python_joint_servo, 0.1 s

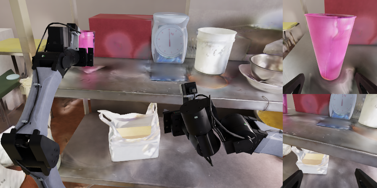R joints 91 66 82 -38 77 17, 157 -64 435, 96 24 -11, 25 -96 9, 92. L joints 3 81 119 -49 2 0, 377 321 526, 98 2 -20, 2 -100 0, 91. Camera -393 10 767, 88 8 -46, 9 -100 2
right.servo_j([1.592, 1.155, 1.432, -0.669, 1.336, 0.299])
right.gripper.move(0.092)
left.servo_j([0.045, 1.411, 2.071, -0.855, 0.038, -0.008])
left.gripper.move(0.091)

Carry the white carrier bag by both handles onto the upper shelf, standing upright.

right.servo_j([1.591, 1.089, 1.309, -0.612, 1.299, 0.336])
left.servo_j([-0.014, 1.268, 2.005, -0.798, 0.040, -0.026])
left.gripper.move(0.092)
